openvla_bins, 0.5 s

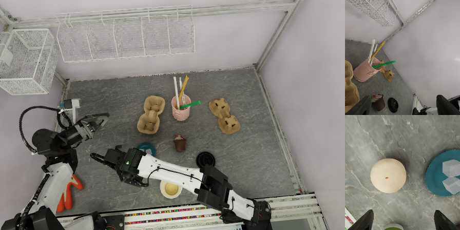R -140 235 781, -8 37 93, 28 -88 37, 75. L -239 8 659, 85 -50 17, 28 15 -95, 80. Camera 895, -2 -43 -90

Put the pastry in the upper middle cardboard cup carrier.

117 137 132 127 128 136 212 128 128 128 128 128 128 222
